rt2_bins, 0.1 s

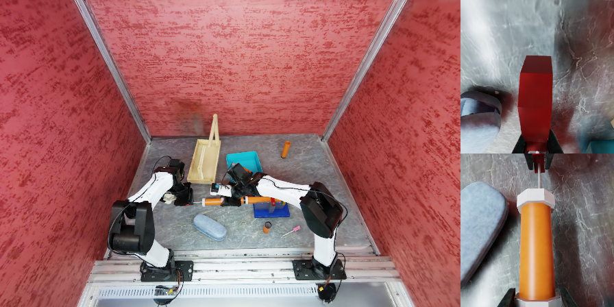R 267 84 84, -1 62 -78, 100 2 0, 36. L 269 233 74, 0 -29 -96, 100 1 -1, 14. Camera -116 51 888, 64 0 -77, -1 -100 0

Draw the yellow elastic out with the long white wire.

0 128 128 128 128 128 128 255 127 135 128 128 129 127 255
